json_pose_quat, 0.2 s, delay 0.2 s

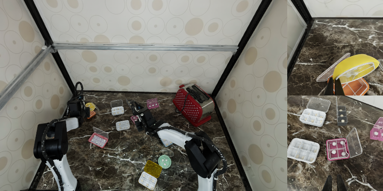R 412 15 108, 64 34 -69, 48 -88 1, 11. L 514 407 76, 79 19 -59, 14 -98 -12, 3. Camera -89 -8 900, 67 0 -74, 2 -100 1
{"right": {"position": [0.412, 0.015, 0.108], "rotation": [0.094, -0.890, -0.230, -0.382], "gripper": 0.011}, "left": {"position": [0.514, 0.407, 0.076], "rotation": [0.088, -0.890, -0.035, -0.446], "gripper": 0.003}}

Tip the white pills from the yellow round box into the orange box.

{"right": {"gripper": 0.010}, "left": {"position": [0.510, 0.404, 0.079], "rotation": [0.145, -0.841, -0.008, -0.521], "gripper": 0.000}}
